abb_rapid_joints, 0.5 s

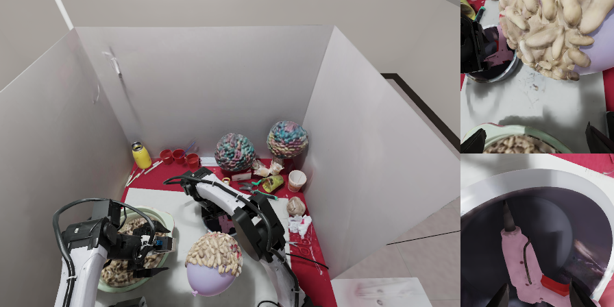R joints 41 128 105 -79 20 37, 327 -20 61, 8 -37 -92, 9 -92 38, 54. L joints 10 58 56 -85 42 103, 158 147 193, 16 -65 -75, -98 -2 -20, 91. Camera -60 -24 861, 65 -3 -76, -3 -100 1
T_ROB_R: MoveAbsJ [41.1,127.6,105.3,-79.3,20.0,37.0], vmax, fine, tool0;
T_ROB_R: g_MoveTo 53.6;
T_ROB_L: MoveAbsJ [10.4,58.4,55.9,-84.8,41.7,102.8], vmax, fine, tool0;
T_ROB_L: g_MoveTo 91.0;

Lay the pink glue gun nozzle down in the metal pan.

T_ROB_R: MoveAbsJ [35.3,114.8,106.8,-78.4,17.6,29.4], vmax, fine, tool0;
T_ROB_R: g_MoveTo 54.3;
T_ROB_L: g_MoveTo 91.8;
